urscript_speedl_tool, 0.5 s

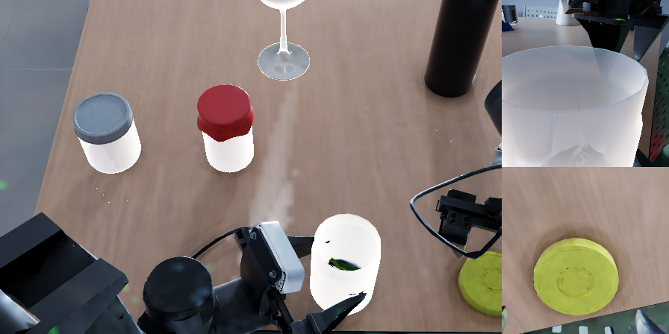R 238 647 332, 0 100 1, 94 1 -35, 86. L 60 654 331, 92 4 39, 39 1 -92, 70. Camera 705, -4 81 59, 100 5 0

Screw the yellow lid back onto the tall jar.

speedl(in_tool([0.000, 0.002, 0.065, -0.01, -0.01, 0.00]), a=5) # right
rq_move(0) # right
speedl(in_tool([0.000, 0.000, 0.000, 0.00, 0.00, 0.00]), a=5) # left
rq_move(168) # left
